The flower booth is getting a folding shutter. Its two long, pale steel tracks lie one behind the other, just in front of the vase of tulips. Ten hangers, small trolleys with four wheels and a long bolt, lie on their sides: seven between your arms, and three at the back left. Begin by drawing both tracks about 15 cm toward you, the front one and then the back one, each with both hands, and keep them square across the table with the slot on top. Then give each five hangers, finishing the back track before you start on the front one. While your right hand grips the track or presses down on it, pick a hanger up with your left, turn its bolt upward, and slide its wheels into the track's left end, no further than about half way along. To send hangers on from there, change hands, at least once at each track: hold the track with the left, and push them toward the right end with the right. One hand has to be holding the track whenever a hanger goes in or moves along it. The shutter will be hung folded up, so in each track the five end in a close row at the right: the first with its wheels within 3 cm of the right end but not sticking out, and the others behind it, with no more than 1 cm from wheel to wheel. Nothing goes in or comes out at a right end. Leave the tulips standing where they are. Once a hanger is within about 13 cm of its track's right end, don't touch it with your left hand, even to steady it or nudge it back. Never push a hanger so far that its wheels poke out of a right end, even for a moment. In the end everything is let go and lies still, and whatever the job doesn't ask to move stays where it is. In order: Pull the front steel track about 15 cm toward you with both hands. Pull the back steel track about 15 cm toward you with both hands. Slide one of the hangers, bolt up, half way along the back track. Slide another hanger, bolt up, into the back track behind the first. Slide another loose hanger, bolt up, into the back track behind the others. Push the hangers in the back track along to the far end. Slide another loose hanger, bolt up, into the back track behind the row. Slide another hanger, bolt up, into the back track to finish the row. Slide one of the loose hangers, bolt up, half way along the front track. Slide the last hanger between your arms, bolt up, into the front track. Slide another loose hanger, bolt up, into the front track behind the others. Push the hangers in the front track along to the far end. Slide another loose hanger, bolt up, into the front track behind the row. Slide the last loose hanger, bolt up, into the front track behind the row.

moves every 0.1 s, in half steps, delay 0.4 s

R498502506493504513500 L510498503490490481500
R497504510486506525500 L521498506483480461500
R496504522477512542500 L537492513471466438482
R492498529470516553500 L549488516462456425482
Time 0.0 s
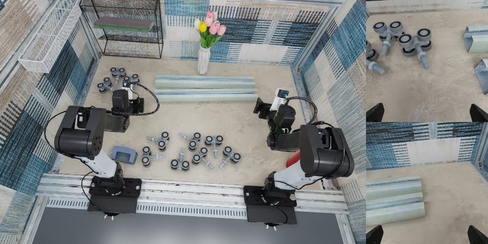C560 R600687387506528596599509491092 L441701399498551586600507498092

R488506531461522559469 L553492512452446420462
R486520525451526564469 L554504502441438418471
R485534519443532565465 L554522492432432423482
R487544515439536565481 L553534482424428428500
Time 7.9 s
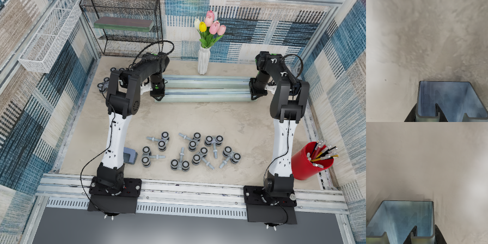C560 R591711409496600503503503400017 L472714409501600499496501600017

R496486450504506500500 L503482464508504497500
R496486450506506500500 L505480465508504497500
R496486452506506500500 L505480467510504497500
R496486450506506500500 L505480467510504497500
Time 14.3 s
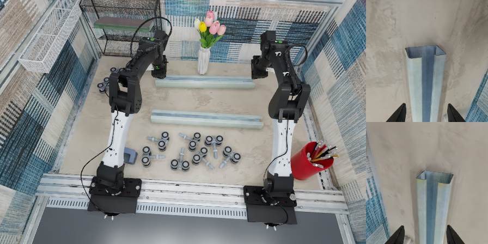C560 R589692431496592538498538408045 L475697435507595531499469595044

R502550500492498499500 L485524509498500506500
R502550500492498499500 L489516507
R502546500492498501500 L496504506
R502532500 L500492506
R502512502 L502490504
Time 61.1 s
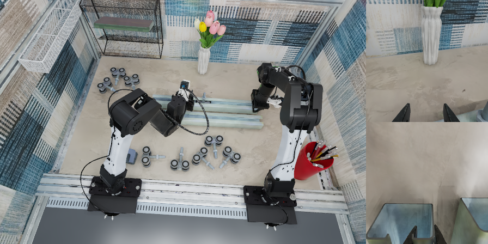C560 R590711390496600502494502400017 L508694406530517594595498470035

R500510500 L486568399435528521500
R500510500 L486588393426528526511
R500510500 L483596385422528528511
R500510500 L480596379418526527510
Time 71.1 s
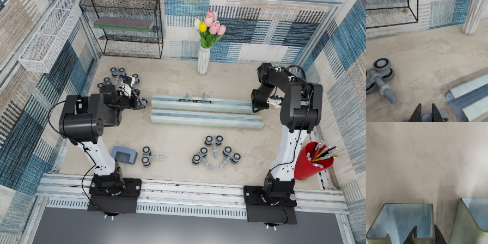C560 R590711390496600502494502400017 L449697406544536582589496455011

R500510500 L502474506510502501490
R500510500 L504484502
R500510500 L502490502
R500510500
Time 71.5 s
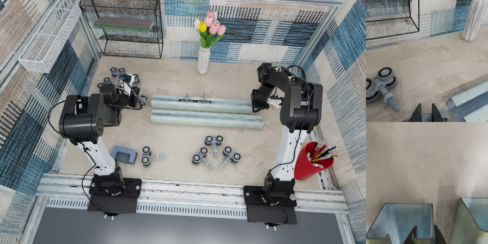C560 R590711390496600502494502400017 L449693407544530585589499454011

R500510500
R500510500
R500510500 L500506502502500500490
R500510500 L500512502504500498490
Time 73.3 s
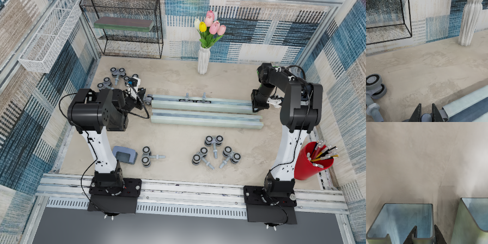C560 R590711390496600502494502400017 L456697408545523586589501454011

R500510500 L497514508498460500490
R500510500 L496514502498456500490
R500510500 L502514498498462500490
R500510500 L504516496498468500490
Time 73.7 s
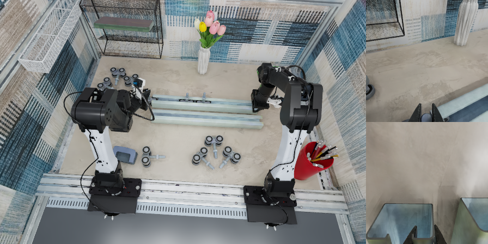C560 R590711390496600502494502400017 L461698408544524586589500454011

R500510500 L506516496498476500490
R500510500 L516516495498484500490
R498510500 L522512494498490500490
R500510500 L526510494496492500490
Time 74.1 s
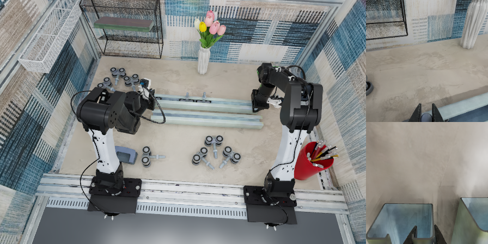C560 R590711390496600502493502400017 L466698409533524591594500466011

R500510500 L526508494496494500490
R500510500 L528506494496496500490
R500510500 L520506496
R500510500 L508506499
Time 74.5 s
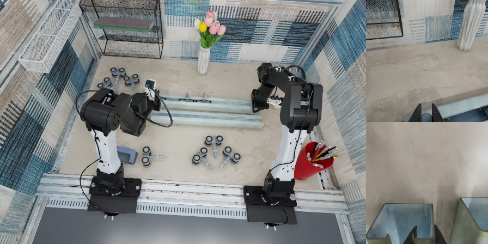C560 R590711390496600502493502400017 L472697407531523592595500468011

R500510500 L500508500
R500510500 L498506500
R500510500 L498508500
R500510500 L498506500
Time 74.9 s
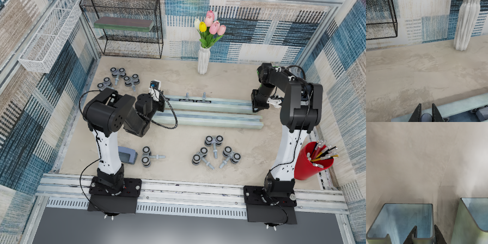C560 R590711390496600502494502400017 L476697406531524592595501468011

R498510500 L498508500
R498510500 L498506500
R500510500 L496506500
R500510500 L512502499
R500510500 L528500498498500498490
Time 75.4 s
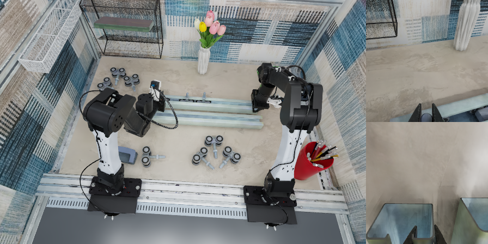C560 R590711390496600502494502400017 L476697406530524592595500469011

R500510500 L544498497
R500510500 L550496496
R500510500 L540498499
R500510500 L530498502
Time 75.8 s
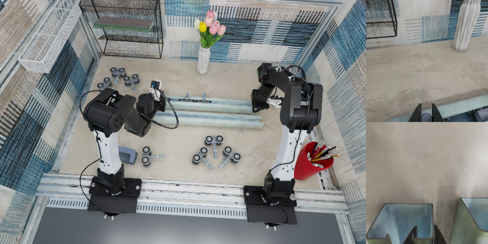C560 R590711390496600502494502400017 L478697406530524592595500469011

R500510500 L516498505
R498510500 L510500505502500498490
R498510500 L506500506
R500510500 L504500504
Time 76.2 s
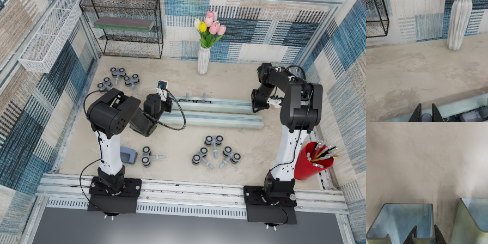C560 R590711390496600502494502400017 L484697405530526592595500469011

R500510500 L504500504
R498510500 L504498504
R500510500 L502498504
R500510500 L500498504
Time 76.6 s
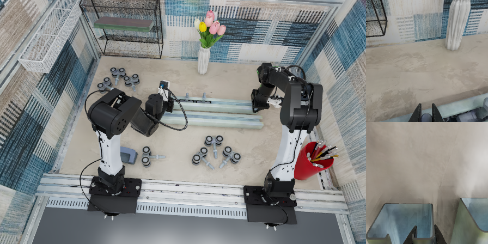C560 R590711390496600502494502400017 L486698405530526592595500469011

R500510500 L498498504
R500510500 L496498502
R500510500 L496500502
R500510500 L496500500
R500510500 L496500500
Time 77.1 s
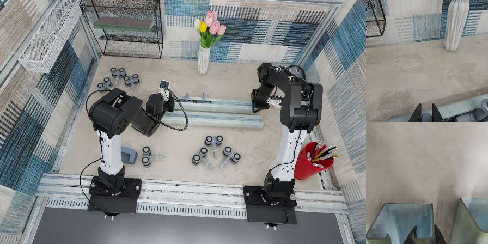C560 R590711390496600502494502400017 L486698406530526592595499469011

R500510500
R498510500
R500510500 L498500500502500502514
R500510500 L498498500502500502511
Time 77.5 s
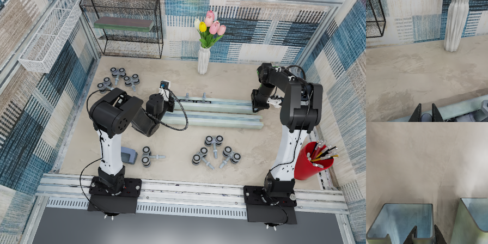C560 R590711390496600502494502400017 L487697406530525592595499469011

R500508500500500500514 L495488490500500502524
R500506500 L490504475489500507514
R500490500500500500508 L483502459478498506509
R500462502 L474500448470498504500
R498424506 L474522452452496498500
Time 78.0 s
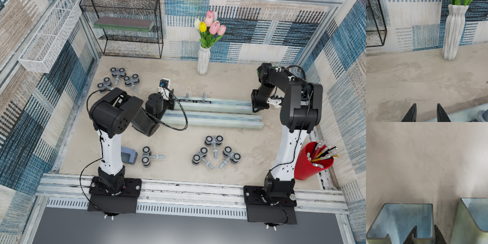C560 R590711390496600502494502400018 L487693407531518593595498468025

R499394508 L475548460433494491500
R491378511508494499500 L476580472415492485500
R482372505510488499500 L476592480406488481500
R450380500518462495500 L472596480400484478526
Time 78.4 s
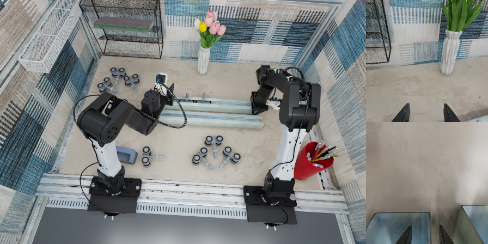C560 R590713389496600499494499400028 L486679405532510594595494469036

R420384502525440492500 L468600474394480474526
R388388509535418489505 L465602467389474471526
R373394512541408487505 L463600459385468469513
R369406514545404484510 L460604453381460465507
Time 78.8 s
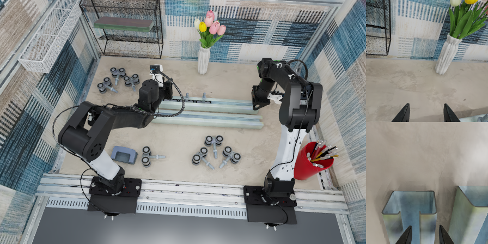C560 R588704392496600500497500400028 L485673405532524592593474474042

R371410520547404482507 L458614449373452464500
R371414524549404482500 L453632441365442462500
R370416528553406482500 L452640432357432461500
R368418530555406484500 L450640422355422461500
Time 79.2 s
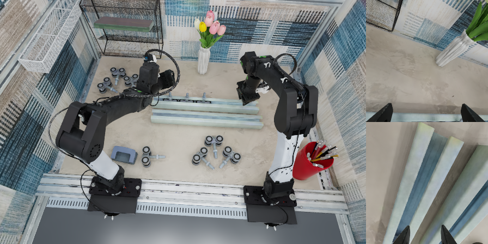C560 R569694391497599510536510407034 L482671409531547583586449497073

R364418533557408484500 L449634416353414463500
R362420535559410485500 L449632408353408469500
R358424537561410485500 L450626402354404475500
R354434537563412485500 L456618393370420484500
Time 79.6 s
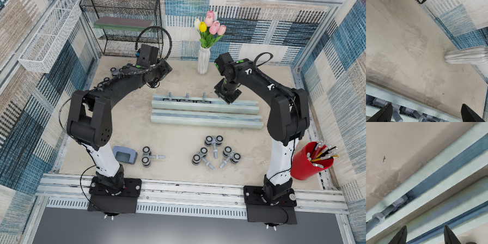C560 R547690391496597524577518439039 L479675415528572563566438542073

R352444538563414485500 L459608387385434493500
R352460536561418485500 L467586384410460501500
R352468534561422485500 L476566396430478503500
R378472532553438490500 L480546403444488506500
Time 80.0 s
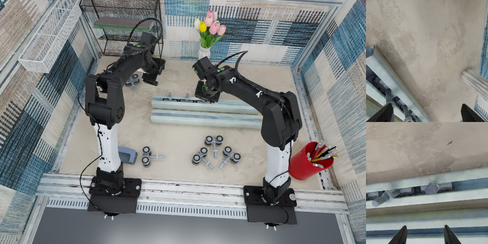C560 R525686393487591540597520486039 L474687420528590533527460587073

R400472530546452496500 L481538409452492506500
R440468527534472501500 L481536413454494508500
R470466524525486506500 L479536415454496508500
R484460521519494507500 L479536415454496508500
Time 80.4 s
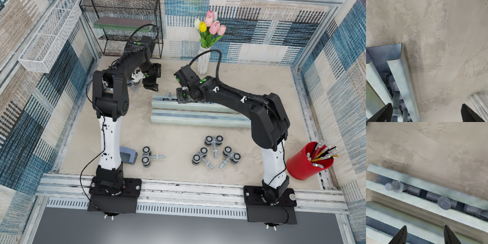C560 R503688394475583550595510531039 L472695417528595516508481598073

R487458519515498509500 L479536415454496508500
R487454519515498509500 L482532419458496507500
R487454519513500509500 L482524427462496507500
R489456517513500509500 L485516435468498506500
